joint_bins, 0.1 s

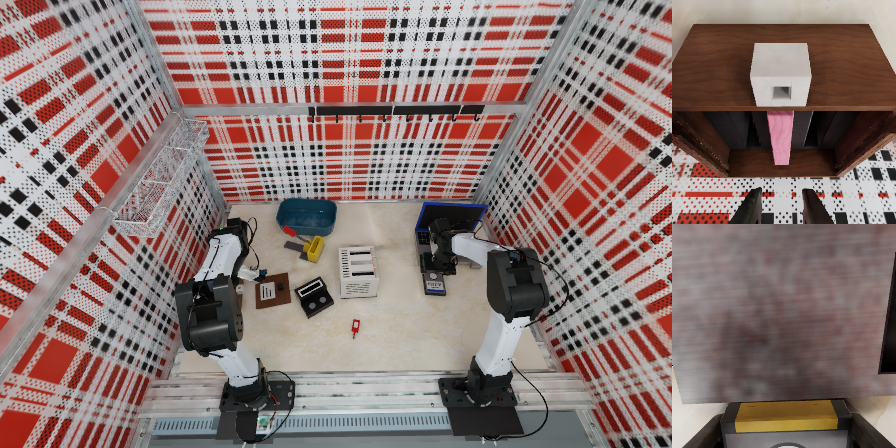R joints 6 111 72 -42 3 11, 381 -272 18, 17 -2 -98, -9 -100 0, 70. L joints 11 97 74 -65 -31 94, 289 443 122, -5 50 -86, -99 -12 -1, 24. Camera -138 87 896, 65 -1 -76, -1 -100 0

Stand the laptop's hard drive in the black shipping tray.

128 127 133 123 128 128 81 128 128 128 128 128 128 64
